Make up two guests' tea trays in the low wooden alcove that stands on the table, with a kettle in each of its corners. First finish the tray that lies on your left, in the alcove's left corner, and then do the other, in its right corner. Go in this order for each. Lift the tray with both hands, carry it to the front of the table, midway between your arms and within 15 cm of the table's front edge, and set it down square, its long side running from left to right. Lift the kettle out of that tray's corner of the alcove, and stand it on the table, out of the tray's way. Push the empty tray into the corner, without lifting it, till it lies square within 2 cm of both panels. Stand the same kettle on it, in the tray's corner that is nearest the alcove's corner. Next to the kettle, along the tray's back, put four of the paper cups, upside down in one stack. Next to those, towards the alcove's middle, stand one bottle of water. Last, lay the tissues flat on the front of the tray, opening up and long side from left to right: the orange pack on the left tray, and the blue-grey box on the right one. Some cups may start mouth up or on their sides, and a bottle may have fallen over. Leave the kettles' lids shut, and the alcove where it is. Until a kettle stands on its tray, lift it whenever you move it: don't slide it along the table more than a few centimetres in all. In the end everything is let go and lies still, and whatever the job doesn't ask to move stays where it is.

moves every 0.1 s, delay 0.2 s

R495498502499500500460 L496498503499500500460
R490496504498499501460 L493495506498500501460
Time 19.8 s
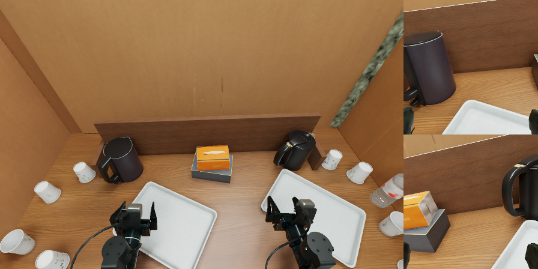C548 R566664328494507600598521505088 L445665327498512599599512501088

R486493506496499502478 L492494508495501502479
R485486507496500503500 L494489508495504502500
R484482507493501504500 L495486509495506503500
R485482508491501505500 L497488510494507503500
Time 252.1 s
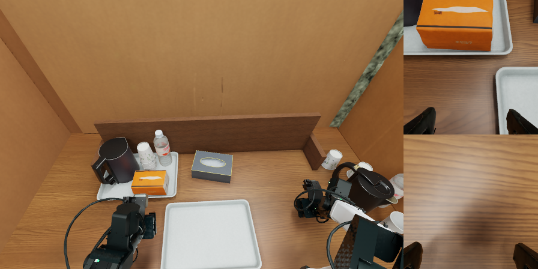C548 R599700337502587549600495505070 L449673320499570571600500502054

R478510499500504504500
R475510499501502504500
R482511494499503504500
R486513494498503503500
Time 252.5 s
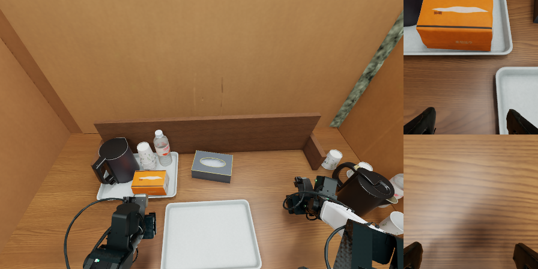C548 R593700341501585553600496504070 L449673320499570571600500502054

R488514496498502503500
R488515496497502503500
R488518493496502504500
R489520492495501504500
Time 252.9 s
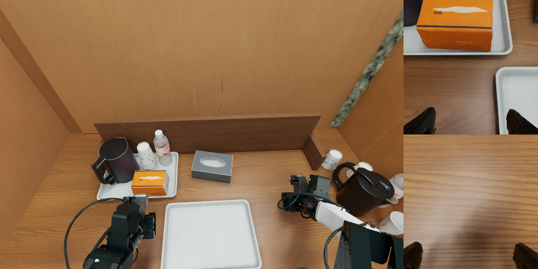C548 R590699344501582557600497503070 L449673320499570571600500502054

R489522492495501503500
R489522492494501503500
R490522490494501503500
R493520488494501503500
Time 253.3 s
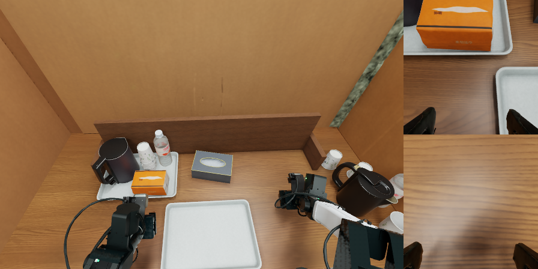C548 R587699346500581558600498503070 L449673320499570571600500502054

R495519487494501502500
R495519486494501502500
R495519486494500502500
R495519486494500502500
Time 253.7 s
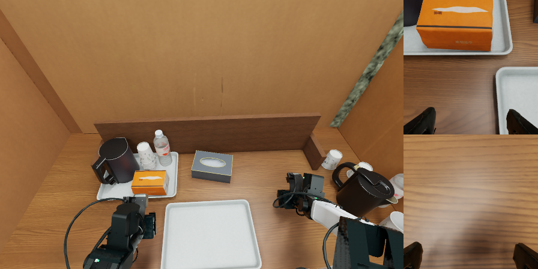C548 R587699347500581558600498502070 L449673320499570571600500502054

R496515489495500502500
R497508494497500501500
R499503498
R499502499
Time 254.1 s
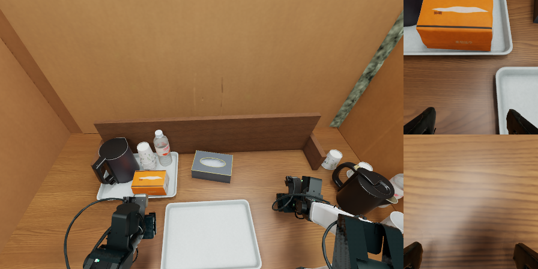C548 R586703344499584555600500502070 L449673320499570571600500502054

hold
hold
hold
hold
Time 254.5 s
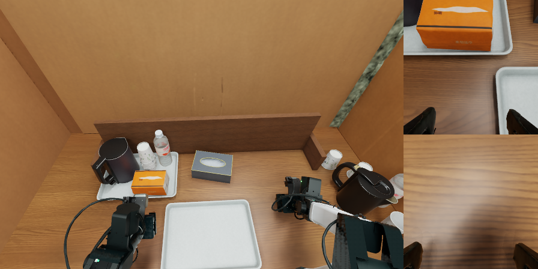C548 R586704344499584554600500502070 L449673320499570571600500502054

R501482504502500500500
R503464509505500499500
R496455512507500498500
R491450518509500497500
R478462509504501498500
R471472503501502498500
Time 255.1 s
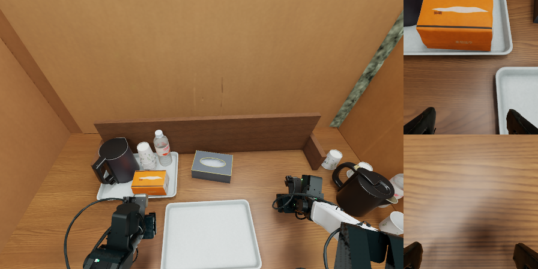C548 R583698342498585552600501503070 L449673320499570571600500502054

R468475501501503498500
R469475501502505499500
R469476499502506499500
R469477498502506500500
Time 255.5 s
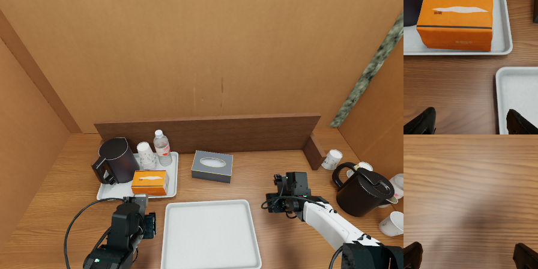C548 R571696339497588547600500507070 L449673320499570571600500502054

R469478497502506501500
R468479497503507501500
R467481495503506501500
R467482494503506502500
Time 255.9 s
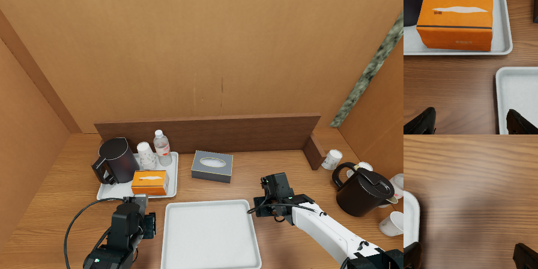C548 R559695333498591541600499507070 L449673320499570571600500502054

R468487493502506502500
R467491493502506502500
R478491498503506501500
R478495496501506501500
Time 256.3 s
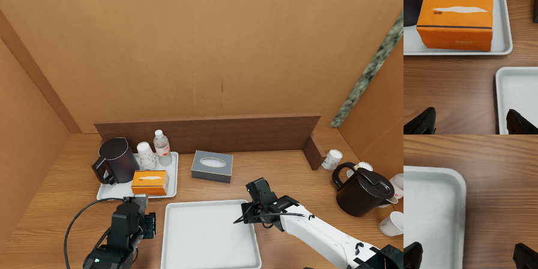C548 R545695326498593537600499508070 L449673320499570571600500502054

R474497493501505500500
R478496497501504501500
R477495498503505502500
R474494499504505503500
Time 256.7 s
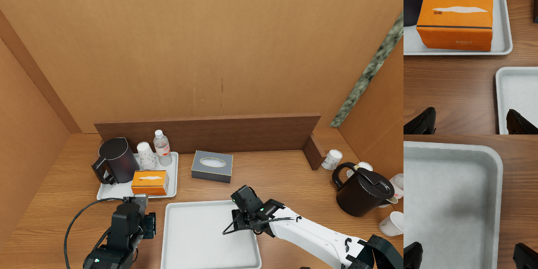C548 R538698321500594534600498507070 L449673320499570571600500502054

R475494500504503503500
R484499502504504502500
R490502503504504502500
R494505501502503501500
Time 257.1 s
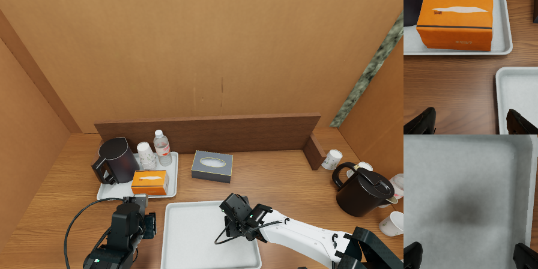C548 R532700318500594534600498506070 L449673320499570571600500502054

R498508498
R501507498
R501506500
R501506503
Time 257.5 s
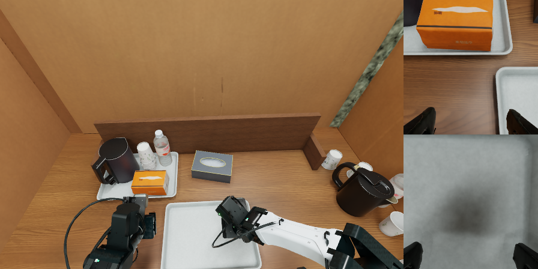C548 R530702317499594534600499504070 L449673320499570571600500502054

R501507503
R501508503
R501507503
R501506503502501500500
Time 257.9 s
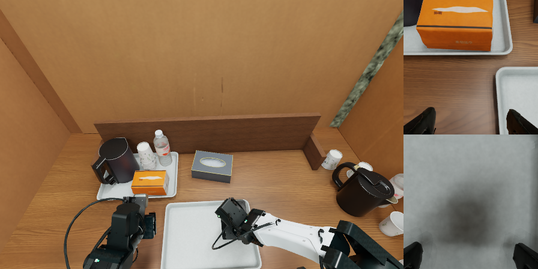C548 R530705317499594534600499504070 L449673320499570571600500502054

R501503502
R501501502
R501499503
R501499503
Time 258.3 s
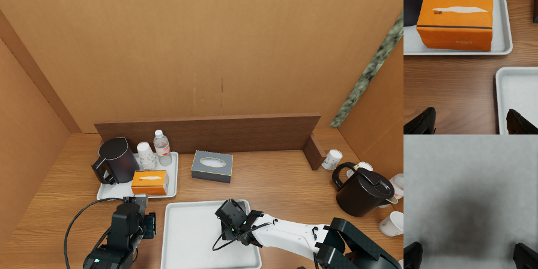C548 R530707317499594535600500503070 L449673320499570571600500502054

R501499503
R501499503
R501499502
R501500502
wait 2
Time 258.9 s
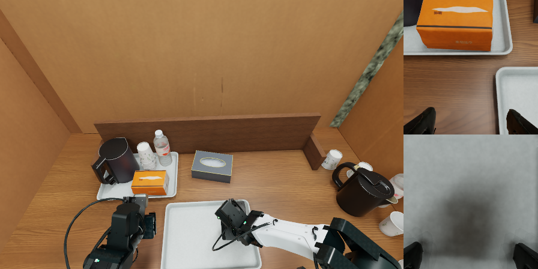C548 R530706317499593536600500503070 L449673320499570571600500502054

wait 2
R510502500
R520504499
R527502500
R528498502
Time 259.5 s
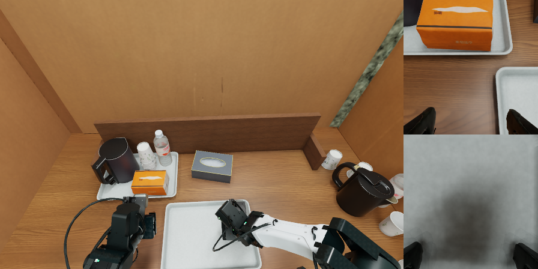C548 R531707317500593536600499502070 L449673320499570571600500502054

R530499502
R531499503500497500500
R532498503500496501500
R532498503500495500500
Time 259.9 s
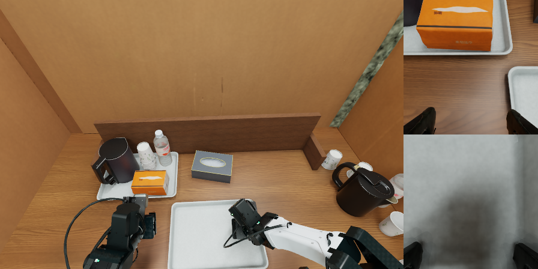C548 R542708318501593536600499499070 L449673320499570571600500502054

R531499503500494500500
R530499503500493500500
R529499503500493500500
R528498502500493500500
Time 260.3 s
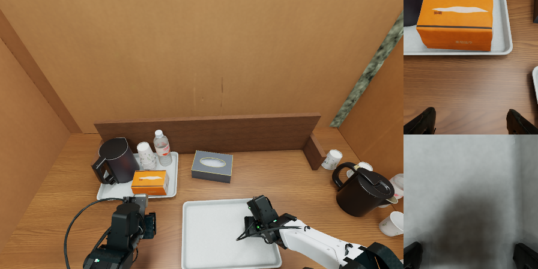C548 R555708320502593537600500497070 L449673320499570571600500502054

R527498503500493501500
R527498503500493501500
R526498504500493501500
R525498506500492501500
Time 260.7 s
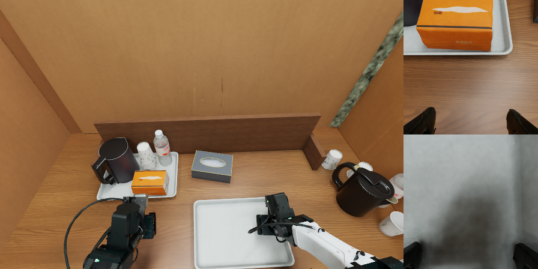C548 R565708321502593536600500496070 L449673320499570571600500502054

R527497510501493500500
R529496514501493500500
R532495513500493500500
R534496511501494500500
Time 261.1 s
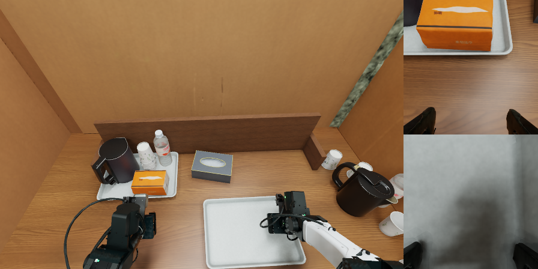C548 R576708323501593536600501497070 L449673320499570571600500502054

R534496510501493500500
R534496510501493500500
R534497508501494501500
R534497507501494501500
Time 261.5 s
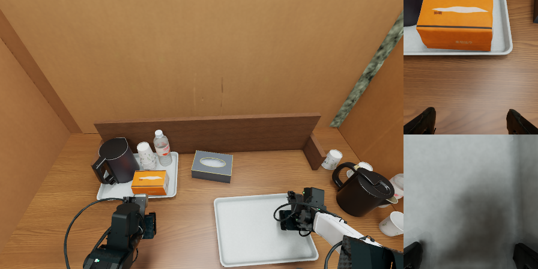C548 R587708324500594535600501497070 L449673320499570571600500502054

R535497507501494501500
R535497508501495501500
R536497508501495500500
R537498507501495500500
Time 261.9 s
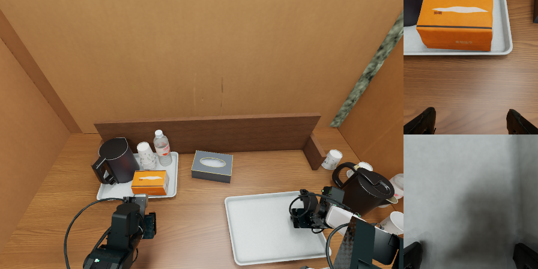C548 R599708326499594535600502498070 L449673320499570571600500502054

R537498507501496500500
R536498507501496500500
R531498506501496500500
R527498505501497501500
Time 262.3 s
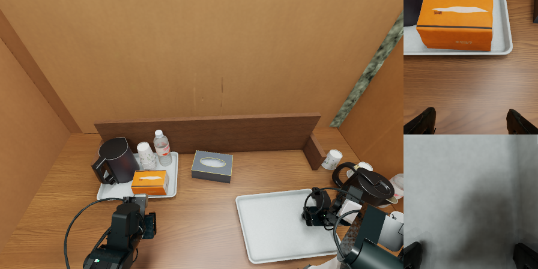C548 R611708328499594535600502499069 L449673320499570571600500502054

R503494506504496500500
R482489508507496500500
R478489507506497500500
R471487510507498501500
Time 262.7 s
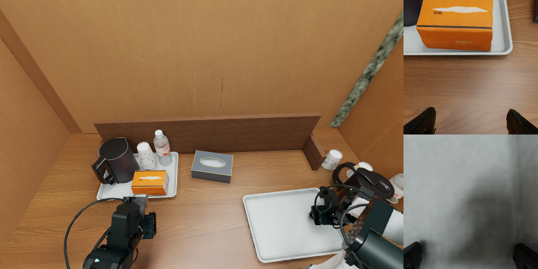C548 R616708328499593536600500500069 L449673320499570571600500502054

R472486515509500501500
R467487516510500501500
R467488516509501501500
R467490516508502502500
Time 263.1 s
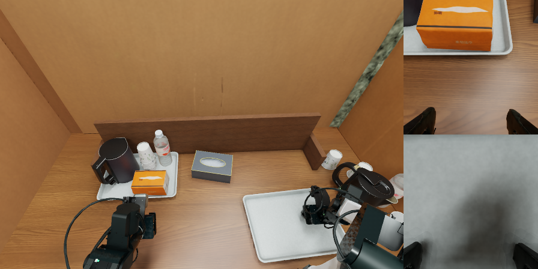C548 R607706331499591541600499504069 L449673320499570571600500502054

R467492516507503503500
R469494515507503503500
R473495512506503503500
R478495510505503503500
